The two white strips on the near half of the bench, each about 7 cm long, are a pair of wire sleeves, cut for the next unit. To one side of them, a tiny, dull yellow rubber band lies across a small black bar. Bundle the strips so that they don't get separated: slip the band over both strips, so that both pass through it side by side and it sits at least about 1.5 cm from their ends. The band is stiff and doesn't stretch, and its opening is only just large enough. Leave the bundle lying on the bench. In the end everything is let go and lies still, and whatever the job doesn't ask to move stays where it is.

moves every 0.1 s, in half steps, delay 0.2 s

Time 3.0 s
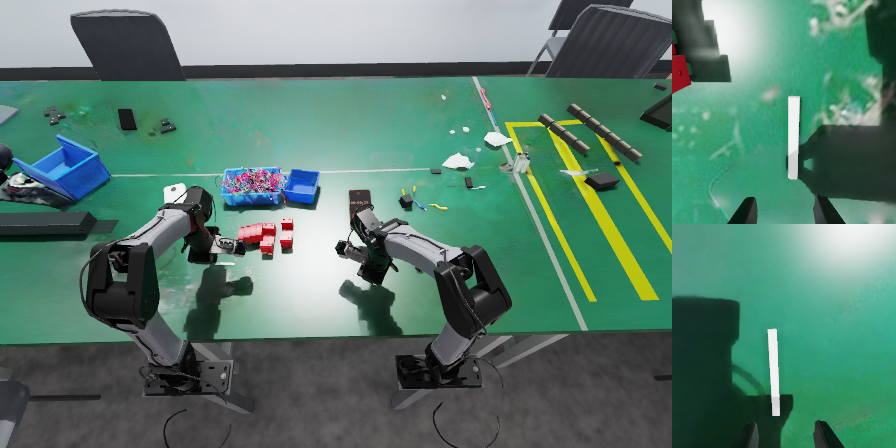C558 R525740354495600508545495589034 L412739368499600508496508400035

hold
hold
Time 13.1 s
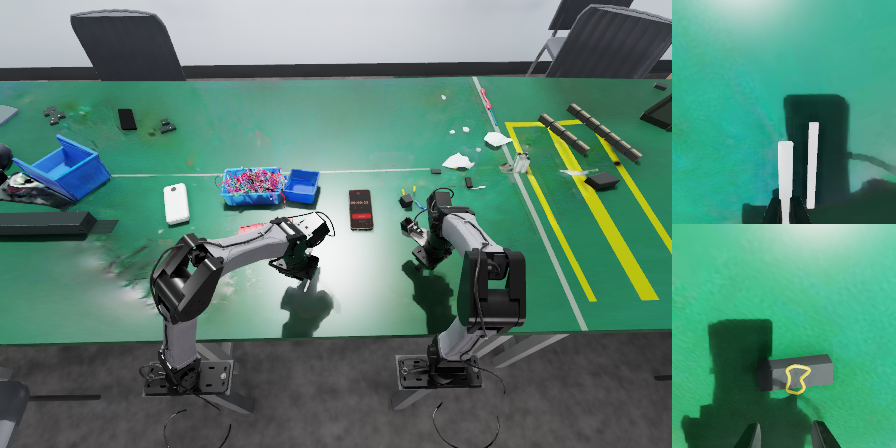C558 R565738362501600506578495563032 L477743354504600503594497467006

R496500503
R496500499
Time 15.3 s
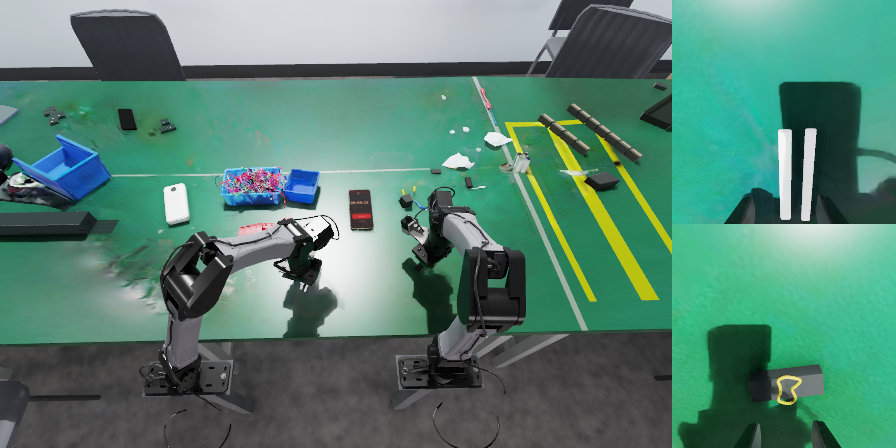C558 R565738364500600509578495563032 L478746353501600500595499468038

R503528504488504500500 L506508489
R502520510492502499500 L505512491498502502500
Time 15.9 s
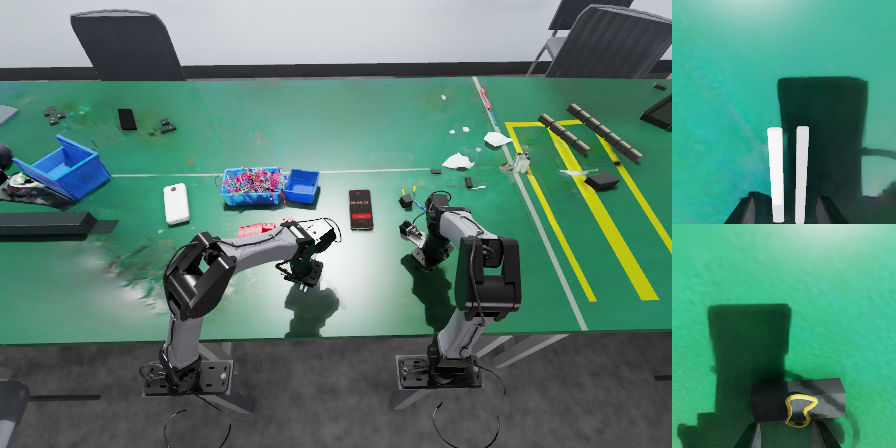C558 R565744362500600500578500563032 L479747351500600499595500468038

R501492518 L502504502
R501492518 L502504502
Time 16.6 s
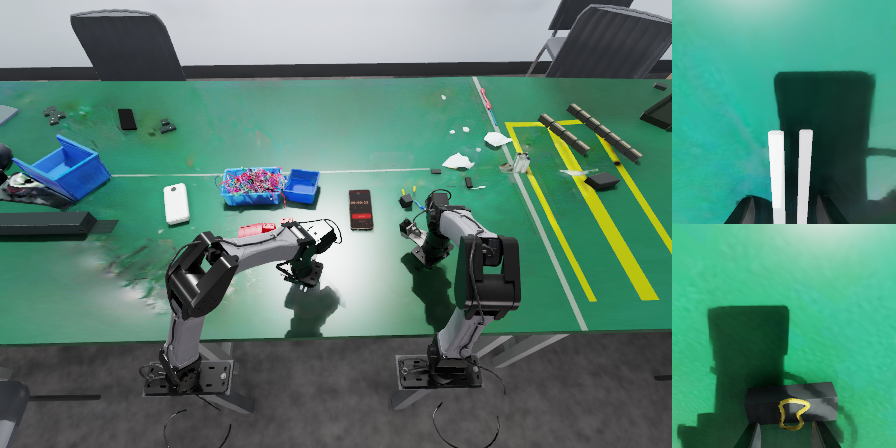C558 R565744364500600501578500563032 L478748351499600498595500468038

L502504502
L500504502
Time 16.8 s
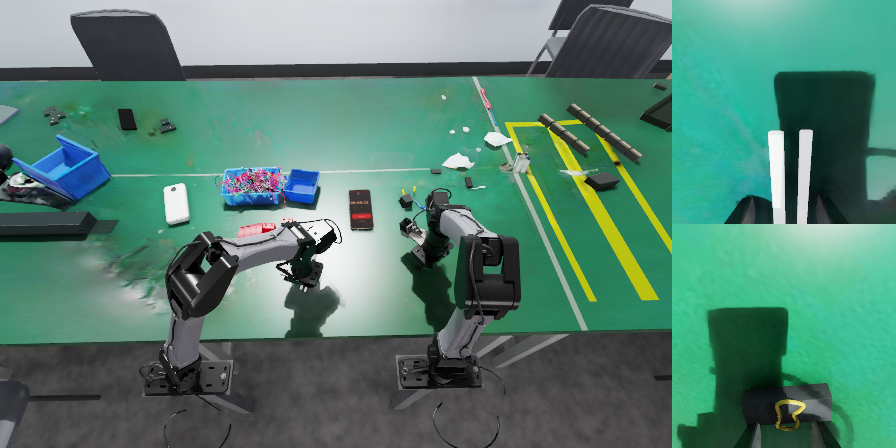C558 R565743365500600501578499563032 L478748351499600498595500468038

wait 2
R502504500498502498500 L500502500
R502508500
R502510500496502499500
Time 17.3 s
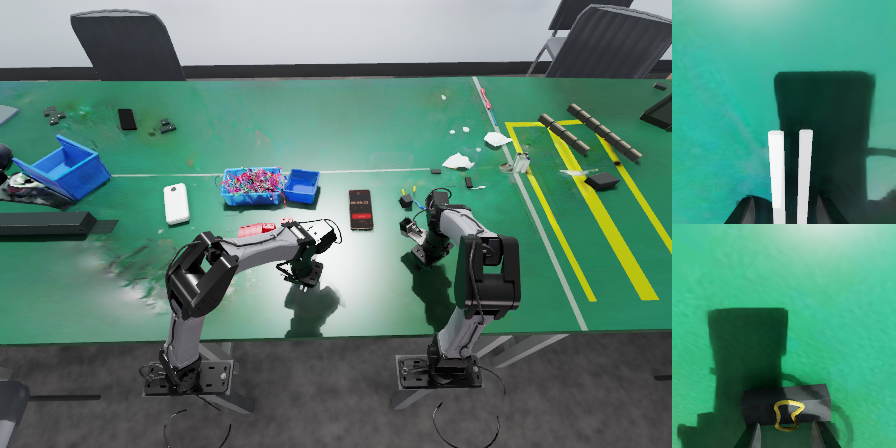C558 R565743365500600502578499563032 L478748351499600498595500468038

R502510498
R502506500496500499500
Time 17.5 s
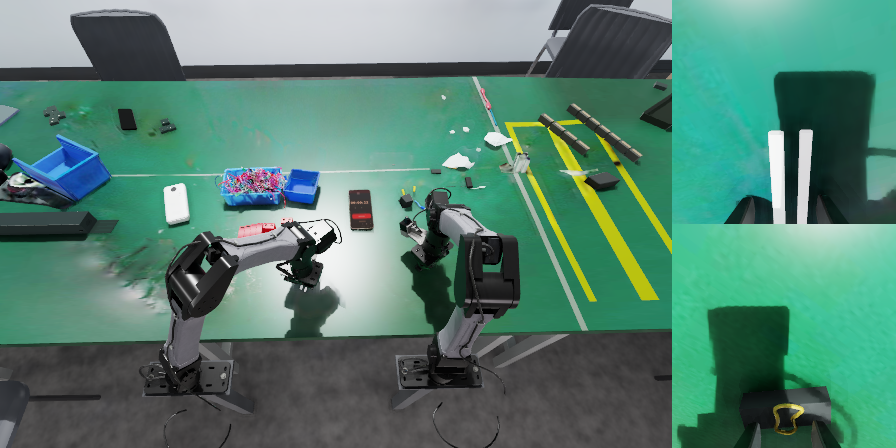C558 R565744365500600501578500562032 L478748351499600498595500468038

R502504500
R502504500498500498495 L500502500500500502495
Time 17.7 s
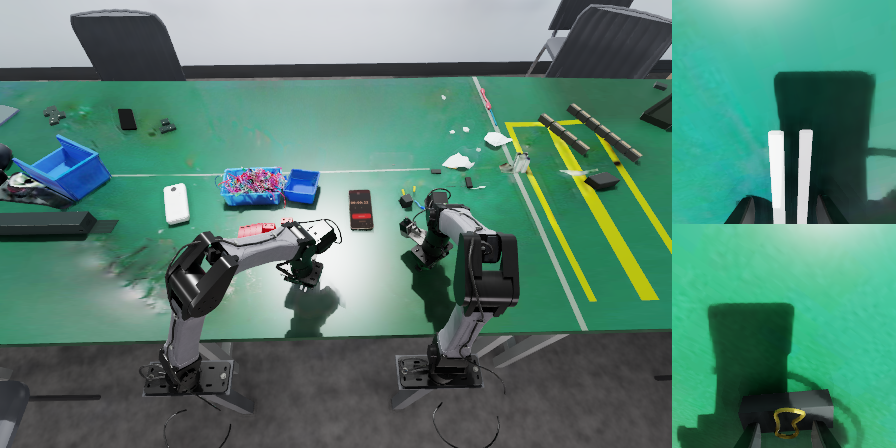C558 R565745365500600500579500562032 L478748351499600498595500468038

R502504500498500498495 L500502500500500502495
R500506498500500500495 L500500500500500502495
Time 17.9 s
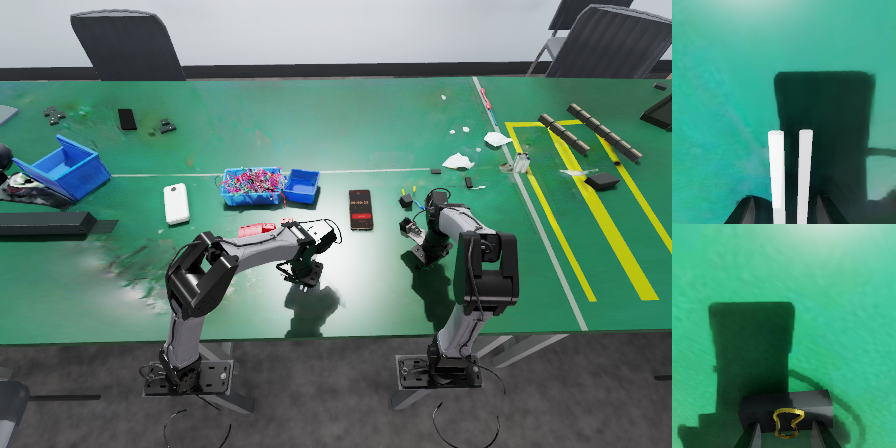C558 R565744365500600499579501562031 L478748351500600498595500468038

R499504496498498500495 L498500500500500502495
R499504496498498500495 L496500501500500502495
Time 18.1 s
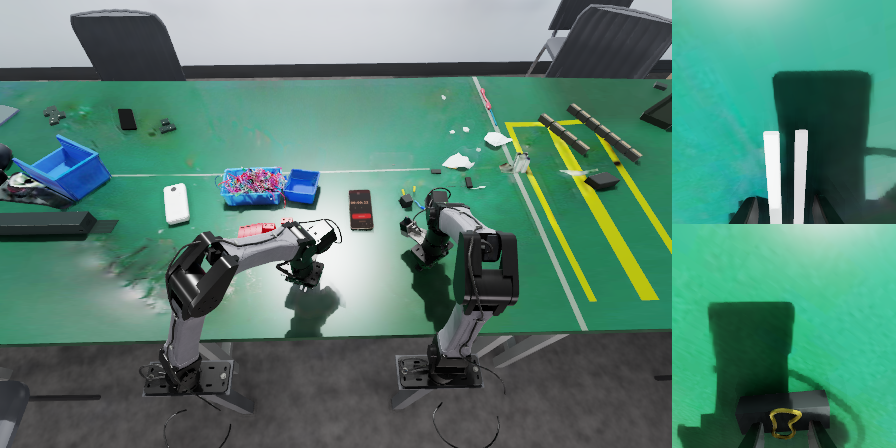C558 R565745365500600499579500562027 L479748351500600498595499468034

R497504494498498500495 L496500503500500502495
R495504495498498500495 L496500503500500502495
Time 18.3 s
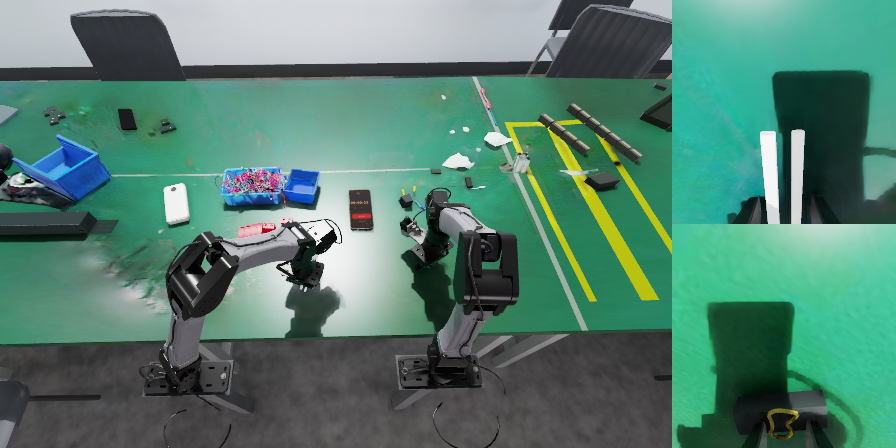C558 R565745365501600500579500561024 L479748351501600498595499467030

R495504495498498502495 L496500503500500502495
R495504493496500503495 L496500501500500502495
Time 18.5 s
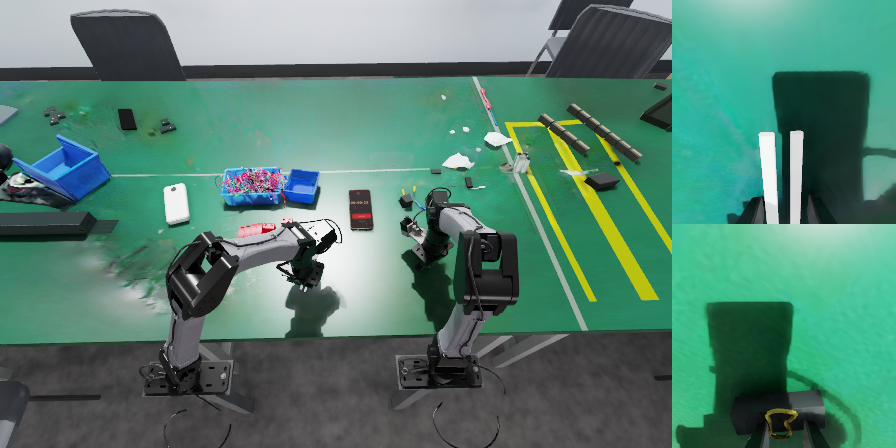C558 R566745366501600500579499561021 L479748351501600498595498468027

R495504493496500503495 L494500501500500502495
R495504493496498503495 L494500501501500504495
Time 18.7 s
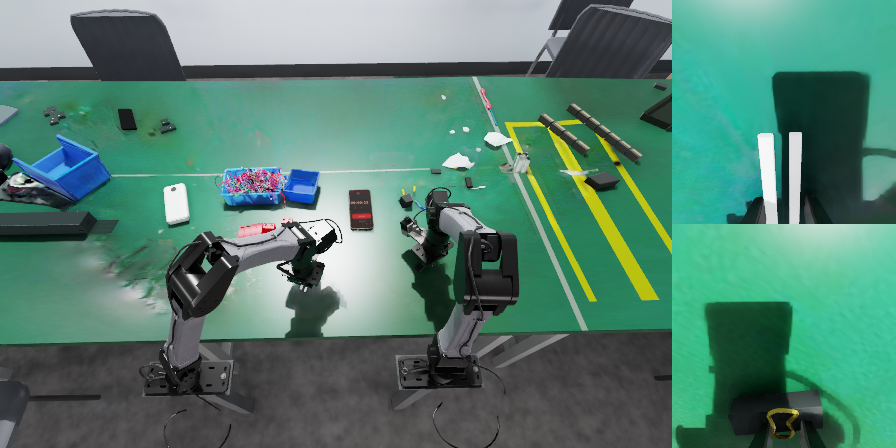C558 R566745366501600500579499561018 L480748351501600498595498468024

R495504491496500503495 L494500501501500504495
R497504490496500503495 L492500501501500504495
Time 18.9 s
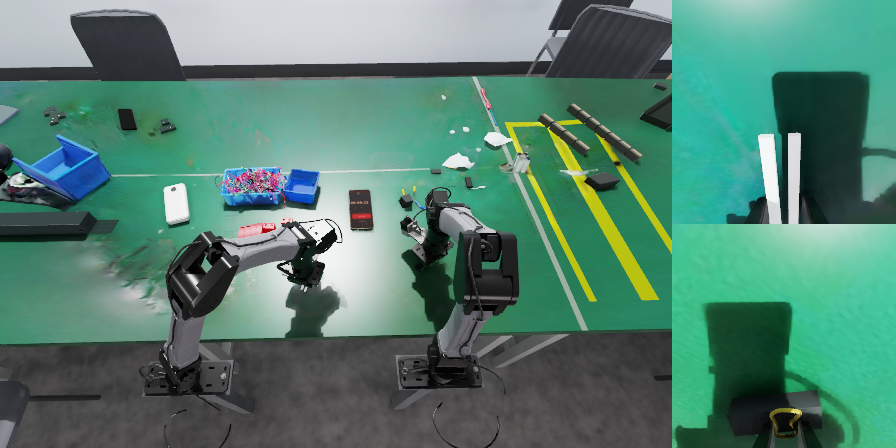C558 R566745366501600500579499561015 L480748351501600498595498468021

R497504492496500503495 L492500501501500504495
R497504492496500503495 L492500499501500504495
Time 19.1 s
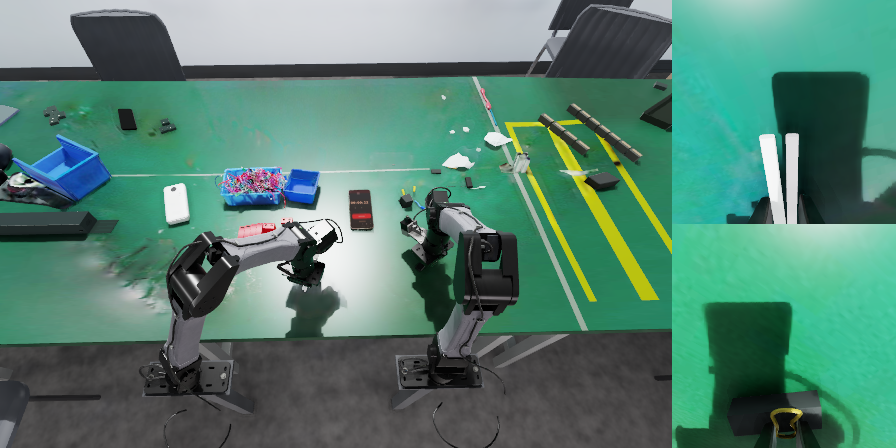C558 R566745366501600500579499561014 L480748351502600498594498467017

R495504493496500503508 L492500499501500504495
R495504493 L492500499501500504495
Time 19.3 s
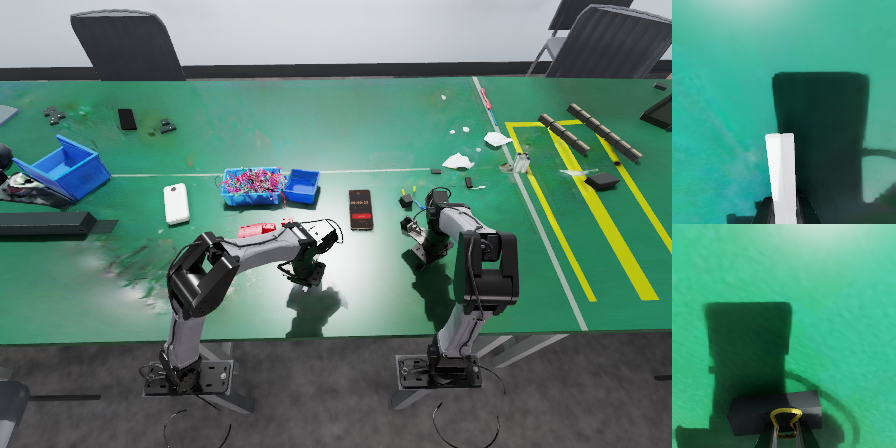C558 R566745366501600500579499561013 L480748351502600498594498467014

R497504492 L492500499501500504495
R497504492 L492500499501500504495
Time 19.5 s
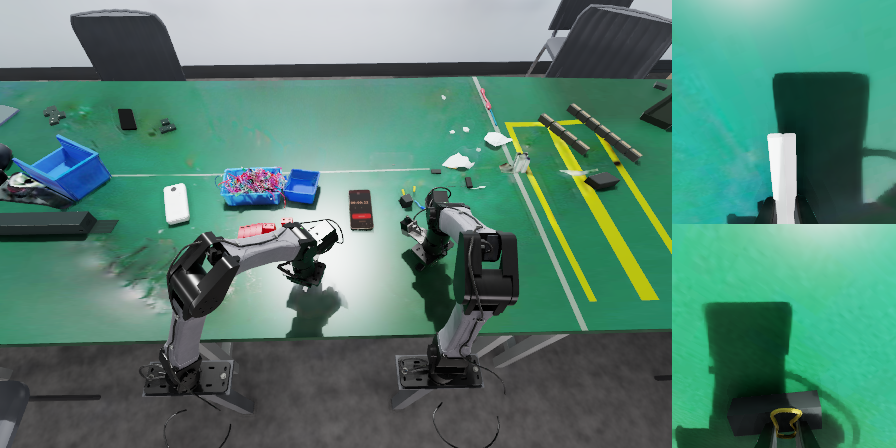C558 R566745366501600500579499561013 L480748351502600498594498467012

R497504492 L492500499501500504495
R495488493502500502500 L492484499502500500508
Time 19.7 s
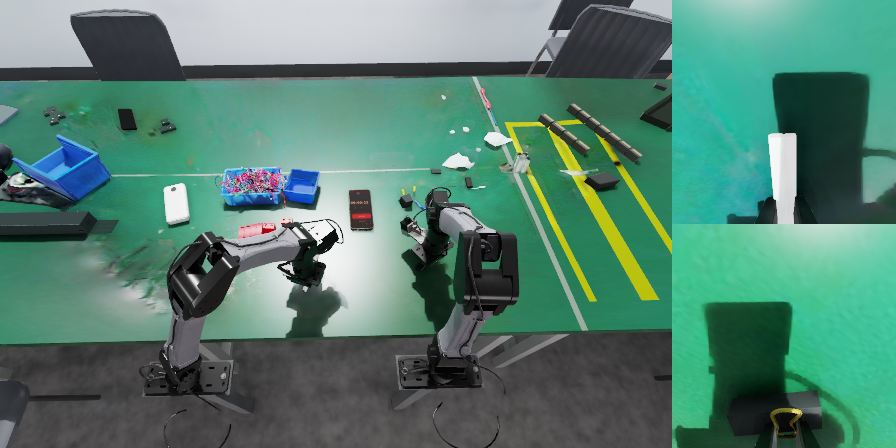C558 R566745366501600500579499561013 L480748351501600499594498467012

R497474492509500503500 L492466499505500495500
R479436493519498503500 L496434503521506481500
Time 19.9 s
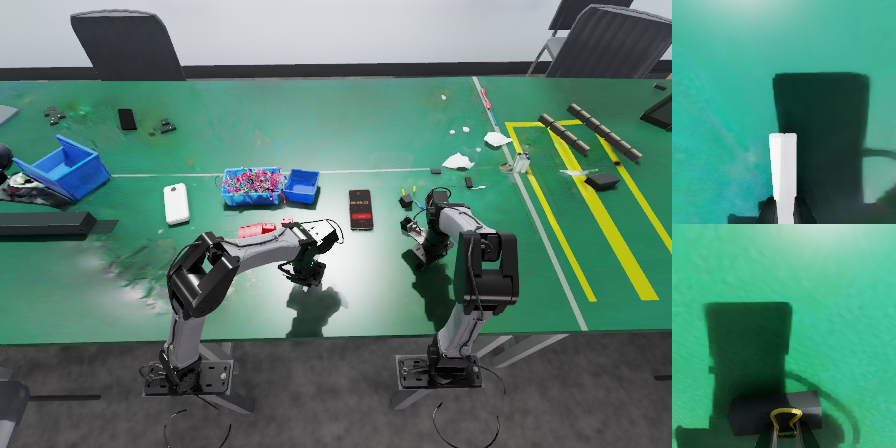C558 R566745366501600500579499561013 L480748351501600499594498467011

R461400494529494506500 L501402506536512468500
R427374501529490504500 L519392515555524449500
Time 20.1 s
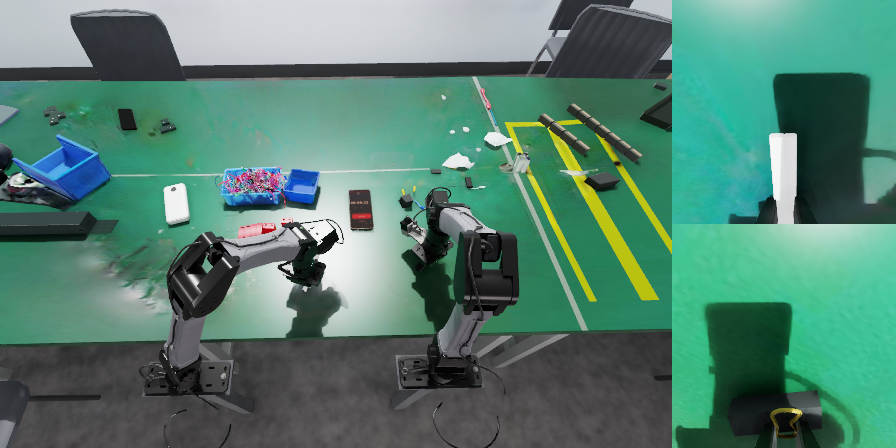C558 R565744365500600501579500561013 L480748351501600499594499467012

R399368501521490505500 L550390537573536434500
R383376500509490507500 L565404545584544430500
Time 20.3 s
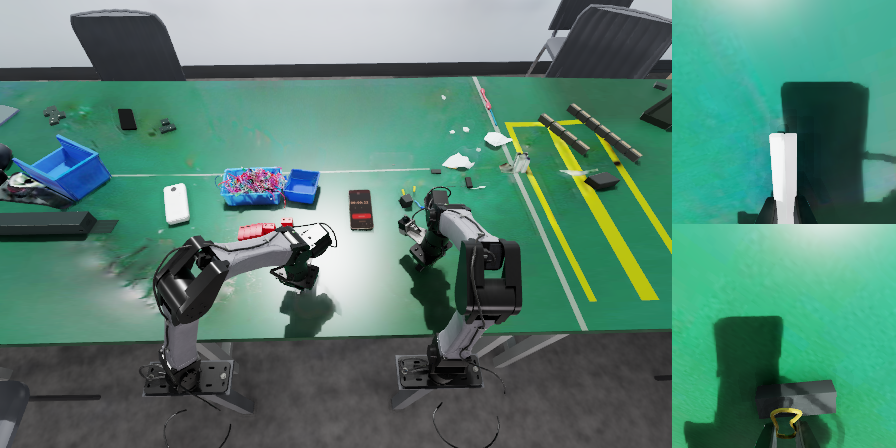C558 R561738365497600506577498564013 L475745349502600504594499466012

R383376502507494509500 L577408551591548432500
R386376497503498508500 L585400556599548432500
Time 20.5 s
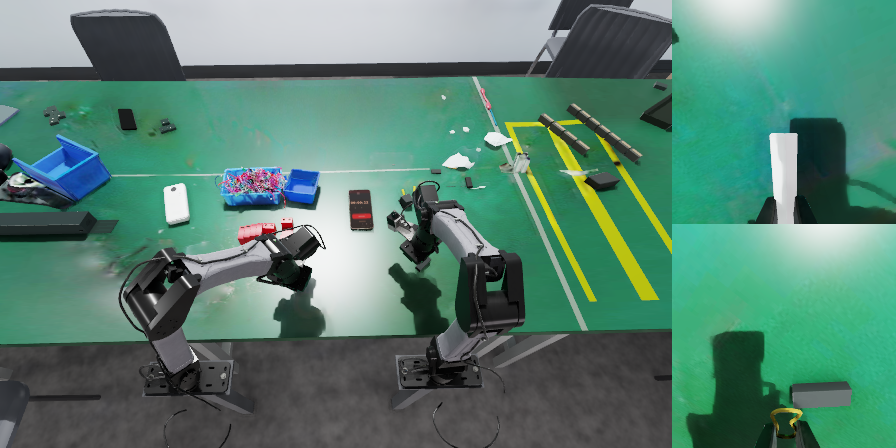C558 R551730365494599509573498569013 L474741349514597518591494460012

R388382493499502508500 L590382559607546429500
R387388491497504507500 L592366561615542430500
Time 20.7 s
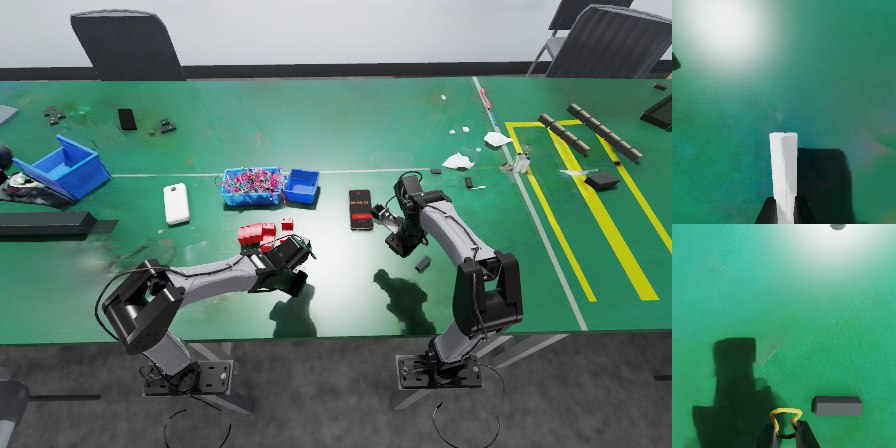C558 R540722365490599510569500572013 L474741350525592531586493450012

R391392488495506505500 L594352560621538429500
R391392486493508505500 L592338557621534431500
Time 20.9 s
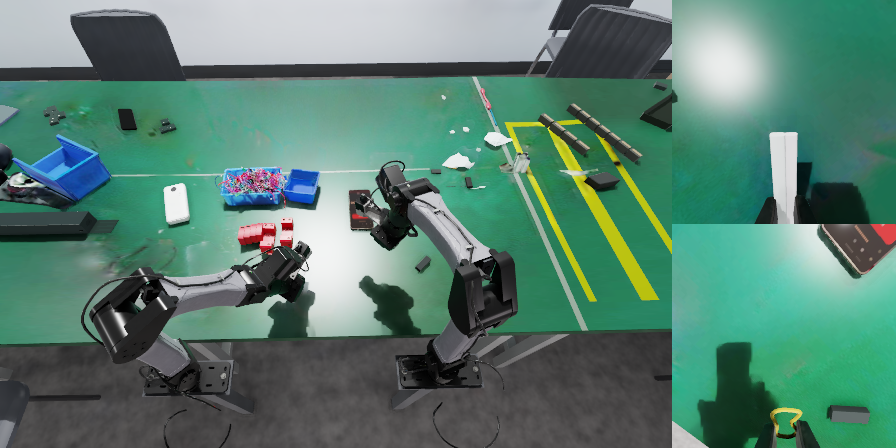C558 R529713366486599510567502574013 L476742351537582544580495441012

R393394486493510505500 L585334554623528433500
R404436478494510503500 L571348540608522441500
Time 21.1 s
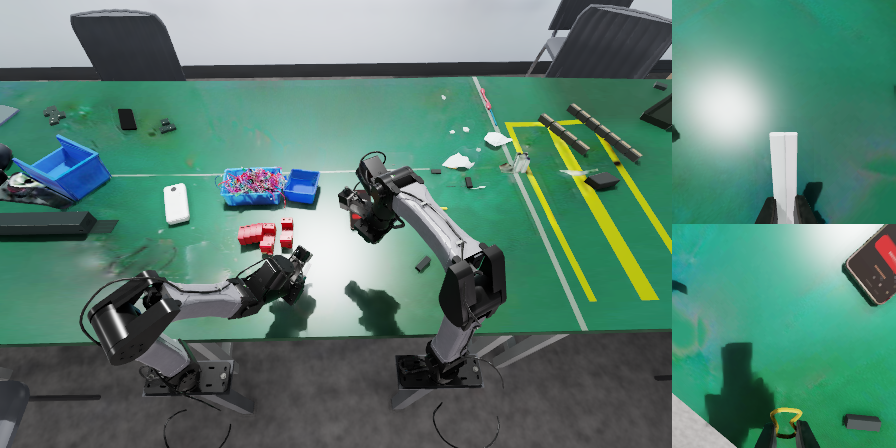C558 R518706366483598507565506575013 L479740354548568556576500435012

R416476468494512499500 L559352529597518447500
R444516466495512497500 L547354519578516452500
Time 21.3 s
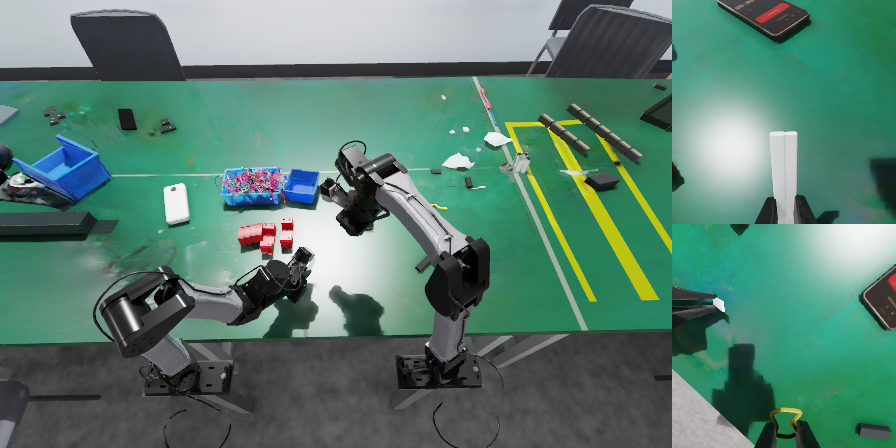C558 R507699366480598506565509576013 L483738358555553564573507432012

R460528480502512498500 L540358512560512458500
R479520497510512500500 L533366505545512463500
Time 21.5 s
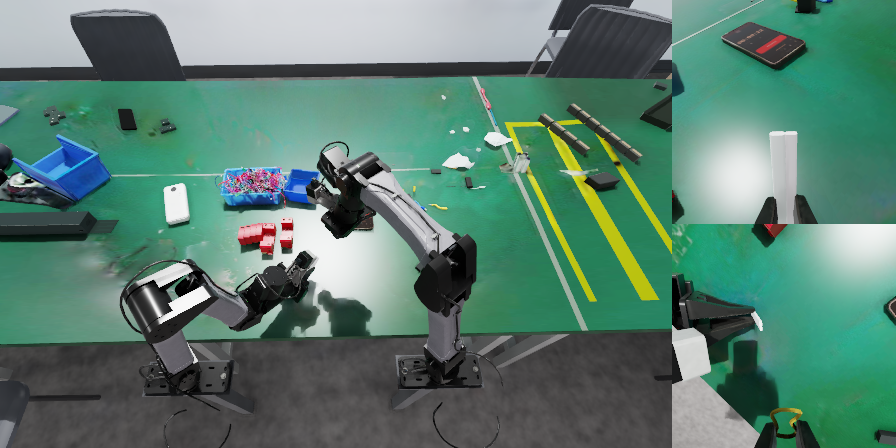C558 R499700362480598501565512575013 L485737360560541569571514431012

R483512511515510504500 L526390500534510471500
R485490522519508507500 L524410496527510476500
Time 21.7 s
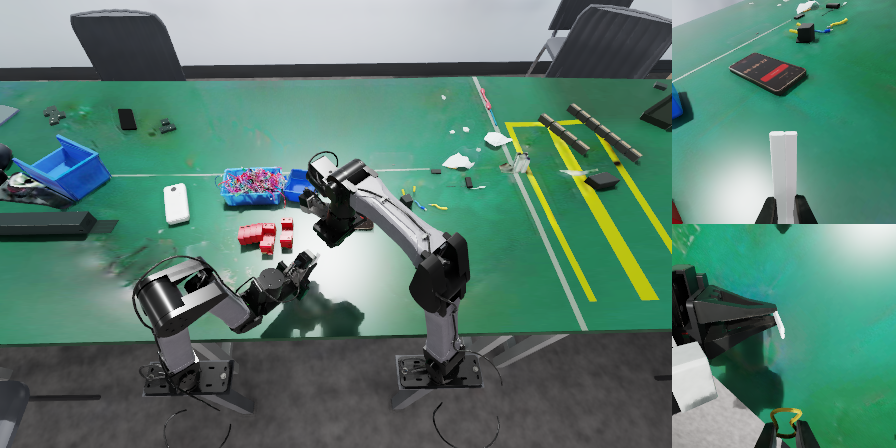C558 R497704358483599496566514574013 L486732361562531572571517432012

R488478526521506507500 L521418495523510478500
R491472524521504507500 L519428493521510481500
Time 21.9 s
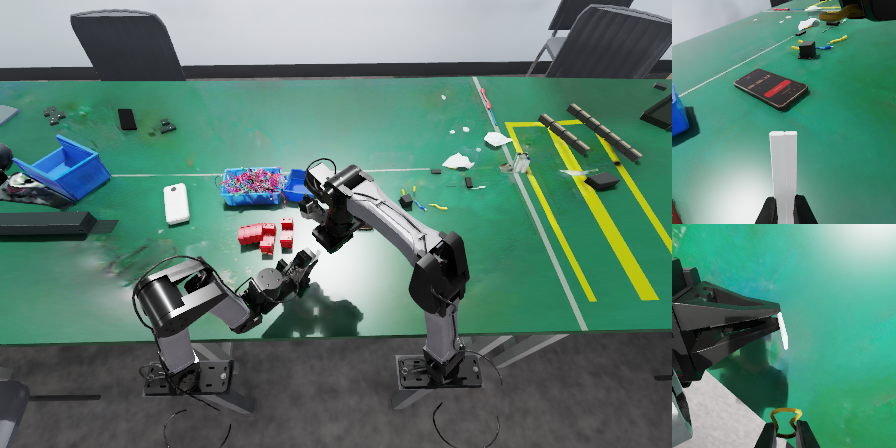C558 R497707357484599495567514572013 L487729362563526573571517432012

R493472521519504505500 L515436494518508483500
R495472521519504505500 L512448496512506486500
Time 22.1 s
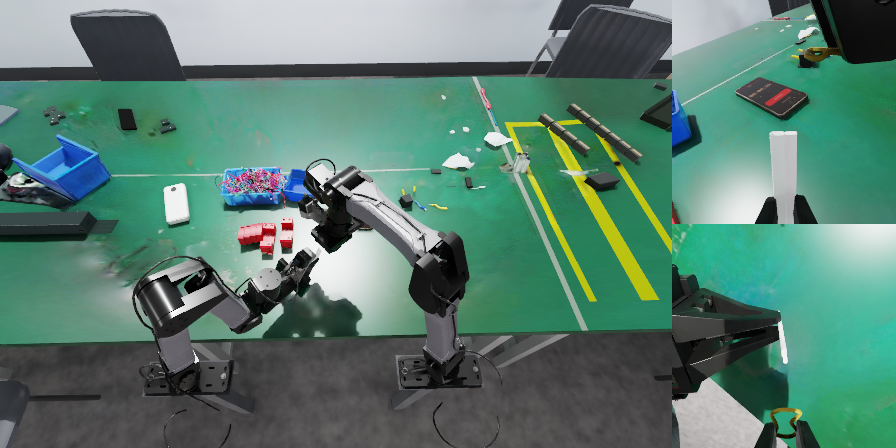C558 R496708358484599496568514572013 L488727362564523573571518432012

R495472521519504505500 L507468495507506491500
R497474519519502503500 L506486497503504495500
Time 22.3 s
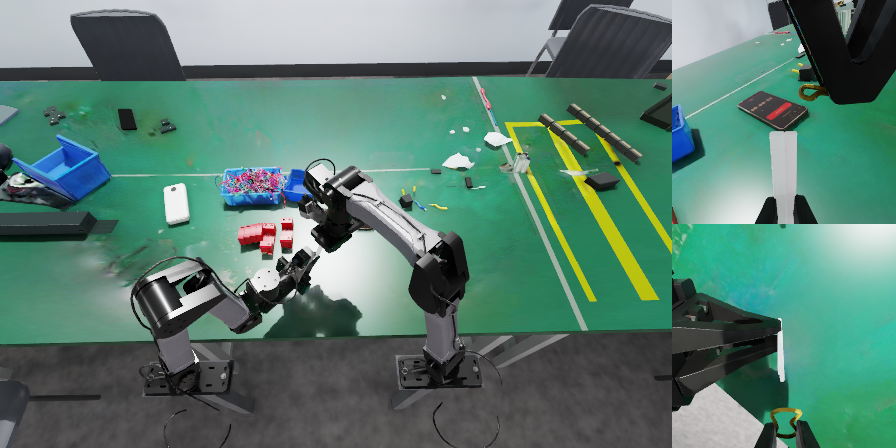C558 R496708358483599496568514572013 L489723362566517573571519432012

R500474516515502504500
R502478512512502502500
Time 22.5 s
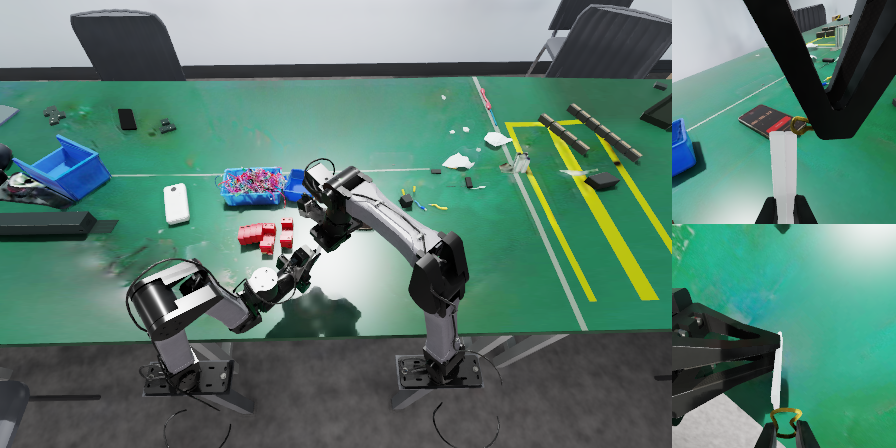C558 R495707358483598498568514572013 L489720362567513573571518432012

R503484508506502501500 L500508500
R503492504 L498508500
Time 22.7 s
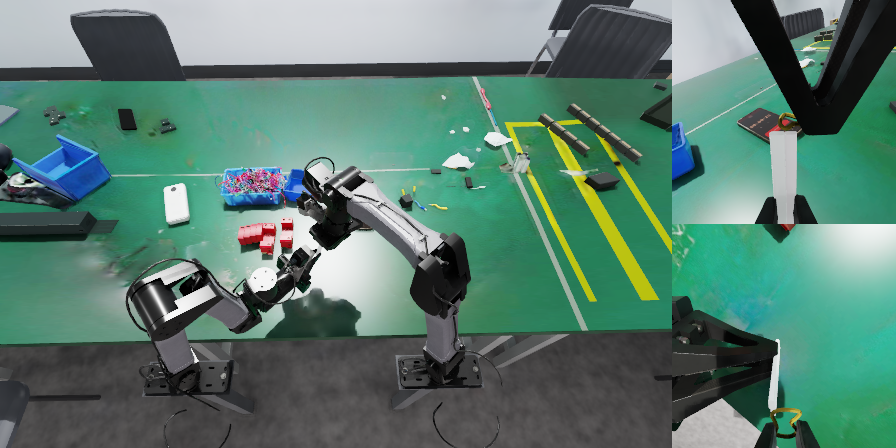C558 R495706359482598501568512572013 L490719361568512573570518431012

L498508500
L498508500
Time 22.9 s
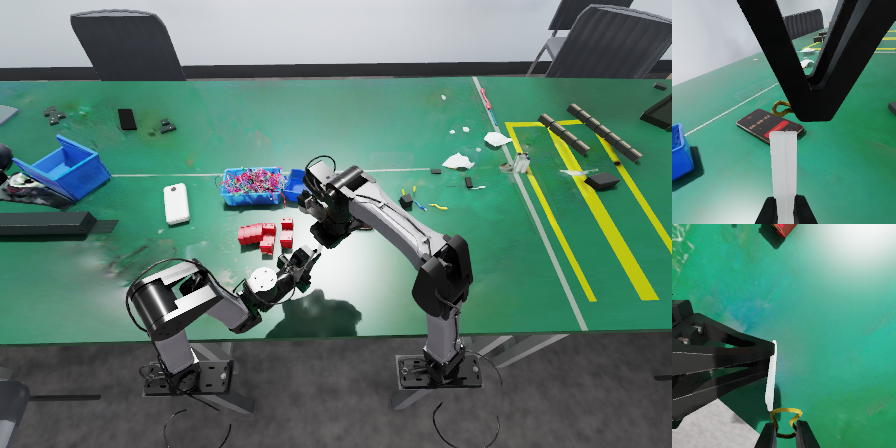C558 R495705360482598503569510572013 L490719361568512572570518431012

L498508500
L498508500
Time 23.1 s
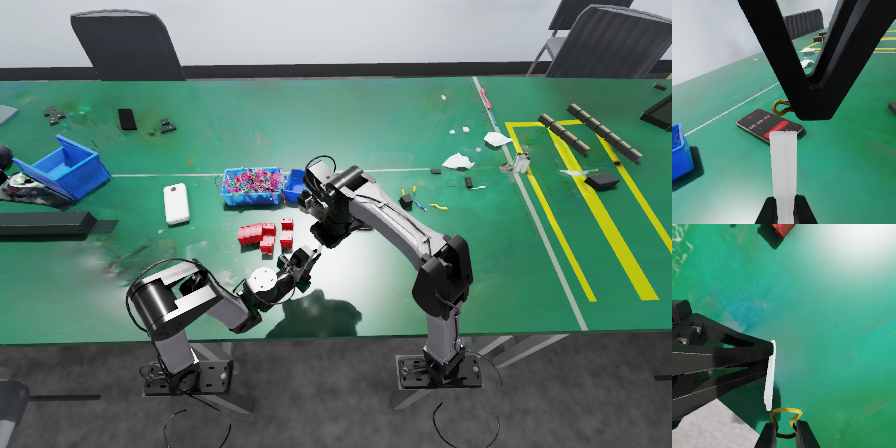C558 R495705360482598504569510572013 L490719361568512572570518431012

L498508500
L498508500
L498508500
L498508500
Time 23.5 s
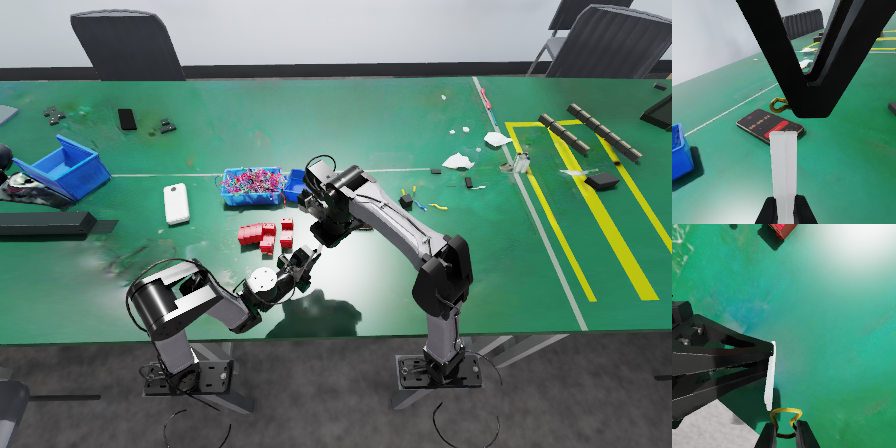C558 R495704360481598504569510572014 L490719361568512572570518431012

L498508500
L498506500
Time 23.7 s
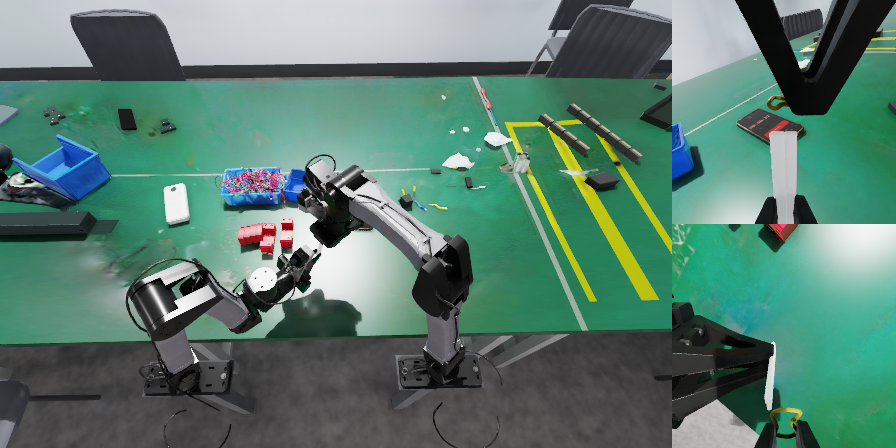C558 R495704360481598504569510572014 L490719361568512572570518431012

L498506502
L500506502
L500506502
L500504502
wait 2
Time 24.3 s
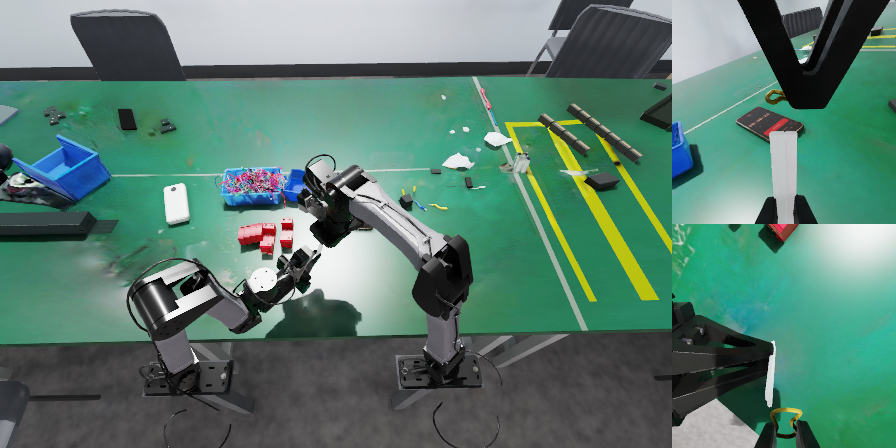C558 R495704360481598504569510572014 L490720361568513572570518431012

hold
R496506499
R491508497498504498500
R490512498496506499500
R485514496496508499500
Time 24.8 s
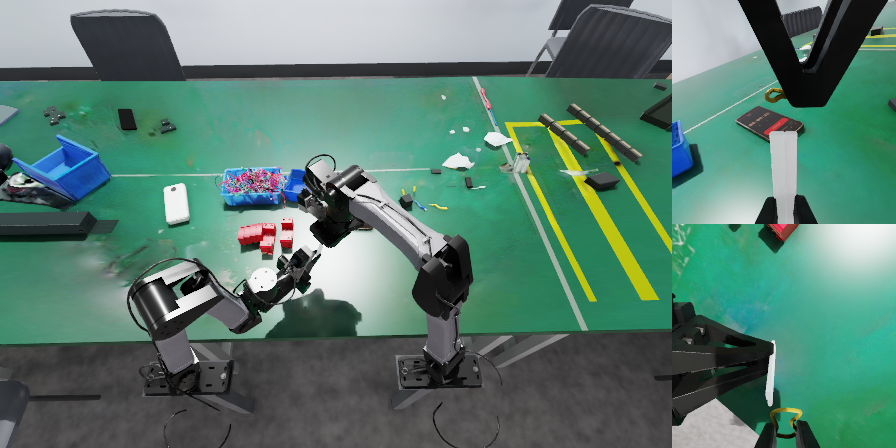C558 R495704360481598504569510572014 L490720361568513572570518431012

R485520494493508497500
R483524495493510497500
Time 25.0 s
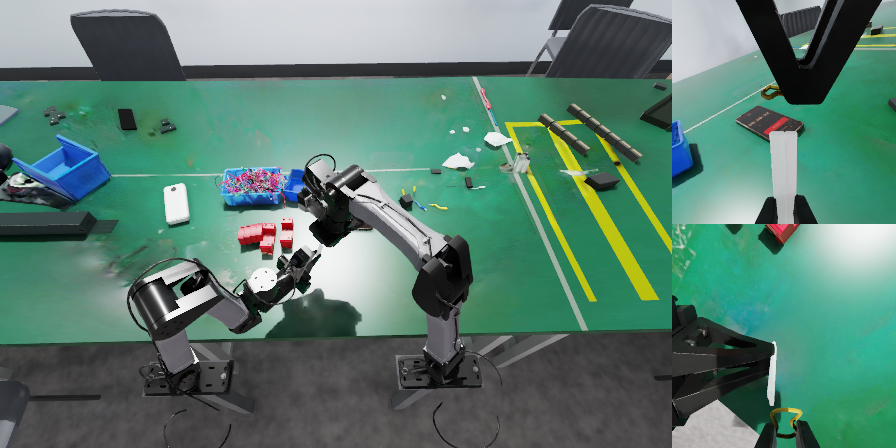C558 R494704360481598505570510571014 L490720361568513572570518431012

R486522498493508497500
R490520500495504497500
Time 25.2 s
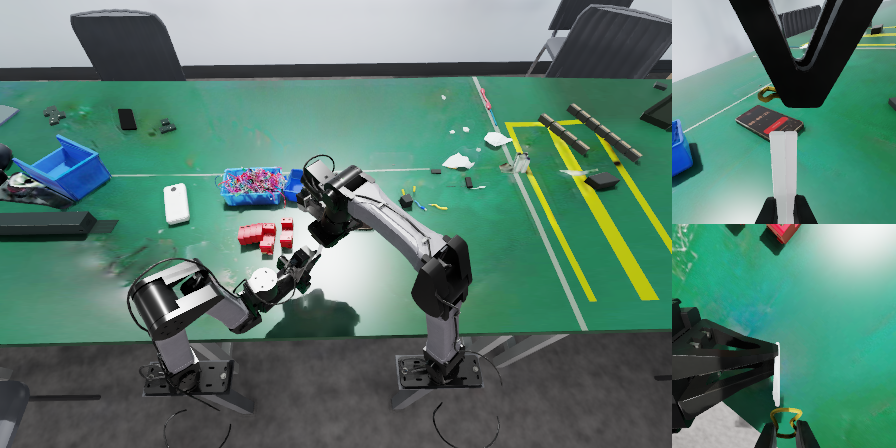C558 R493704360481598504571511569014 L490720361568513572570518431012

R492516501
R494514499
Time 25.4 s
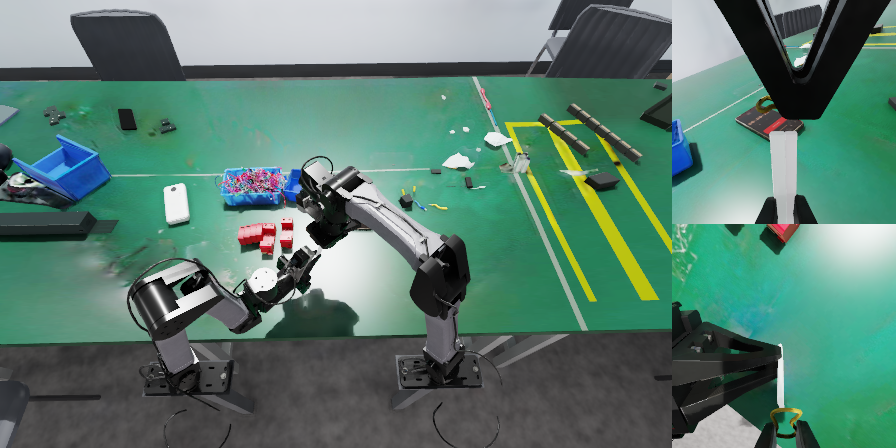C558 R493705360481598504573511568014 L489720361568513572570518431012

R494516499
R494516499
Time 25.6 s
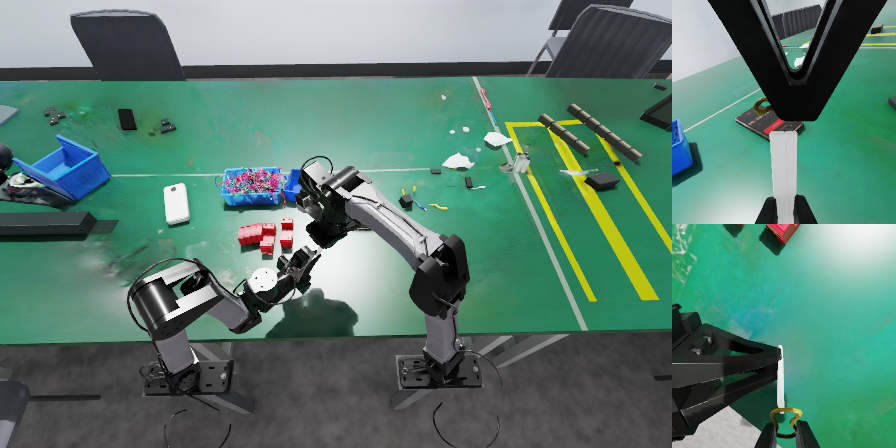C558 R493705360481598504573511568014 L489720361568513572570518431012

R496514499
R498508500
hold
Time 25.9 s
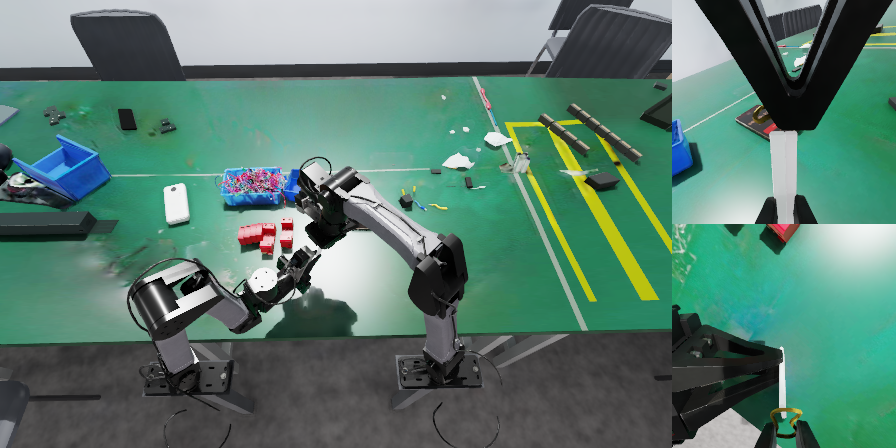C558 R492706360482598503573511568014 L489720361568513572570518431012

hold
hold
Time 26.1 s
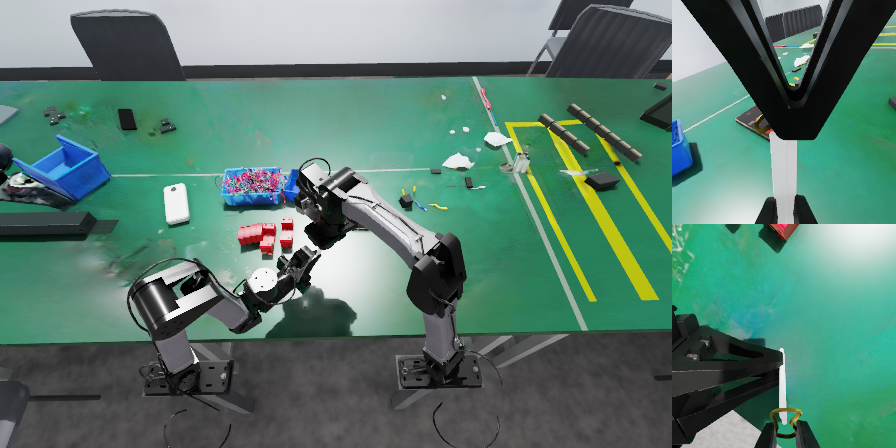C558 R492706360482598502573511567014 L489720361568513572570518431012

R500500500
R498500498
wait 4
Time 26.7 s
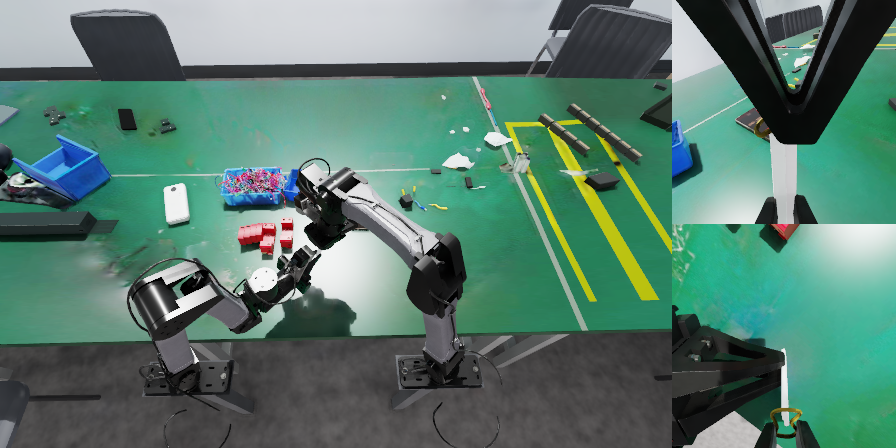C558 R492706359482598502573511567014 L490720361568513572570518431012

hold
R500500502
R501498504
R501498504
R501498504
hold
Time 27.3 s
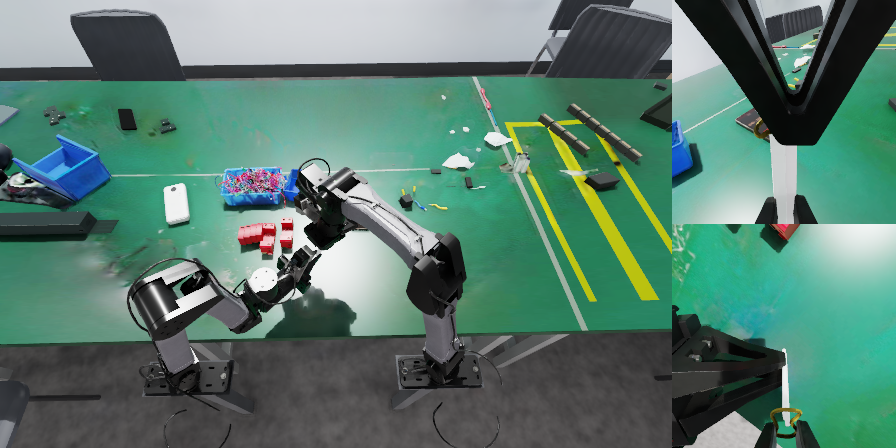C558 R492706359482598502573511567014 L490720361568513572570518431012

hold
hold
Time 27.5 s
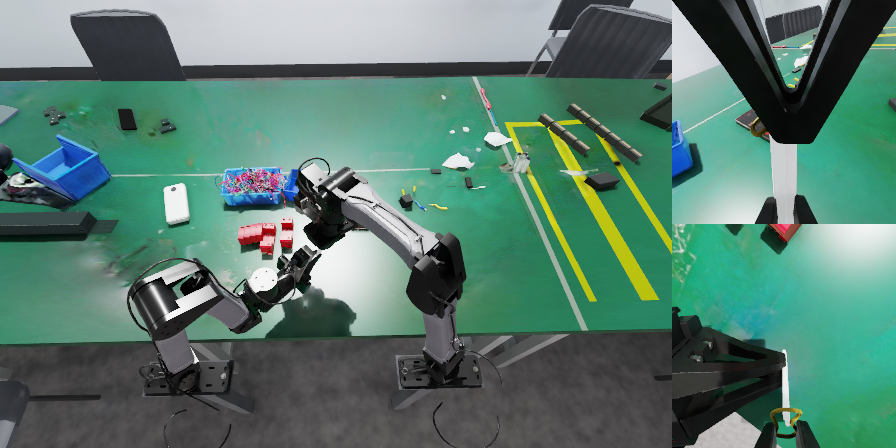C558 R492706360482598503573511567014 L490720361568513572570518431012

R502506502
R500512502498500498500
R500516500
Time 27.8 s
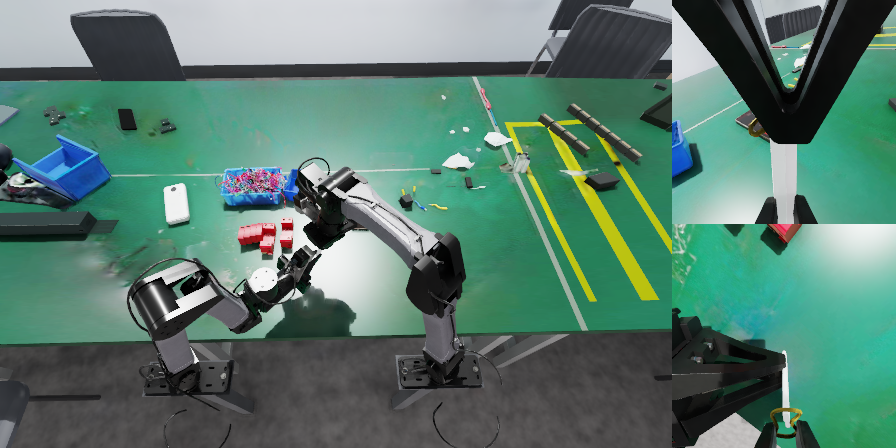C558 R491706360482598503573511567014 L490720361568513572570518431012

R500520500495500497500
R500520500
R502520500495500495500
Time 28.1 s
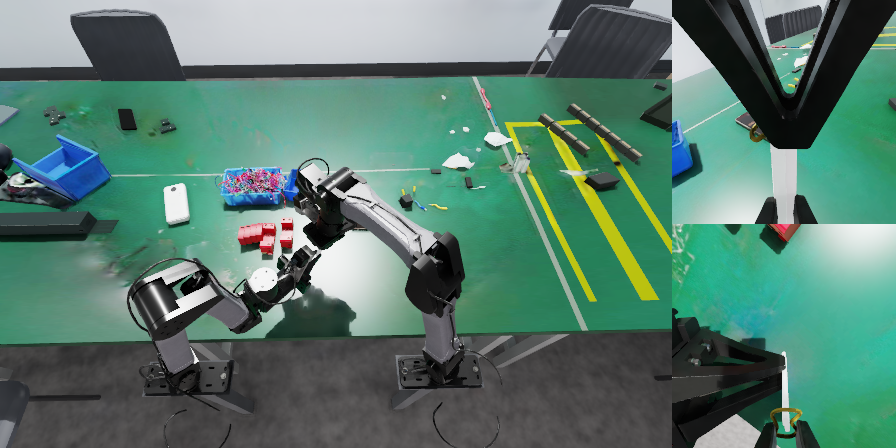C558 R491707360483598502573511567014 L490720361568513572570518431012

R502516500
R502510500
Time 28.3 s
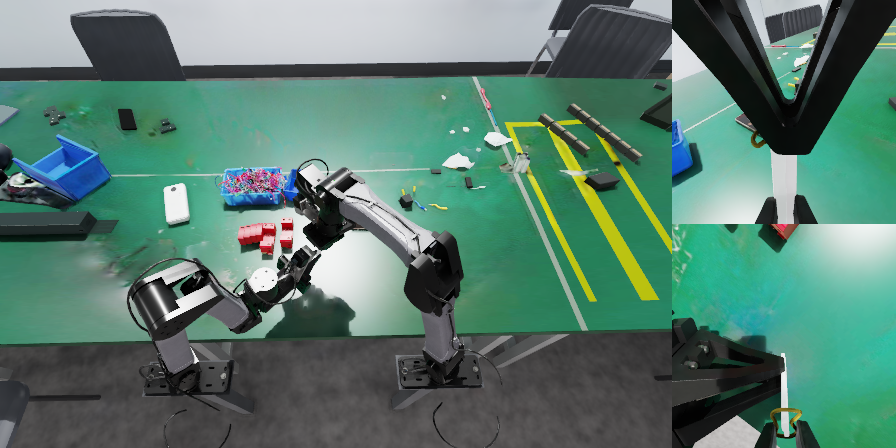C558 R491708360484599501573511567014 L490720361568514572570518431012

hold
hold
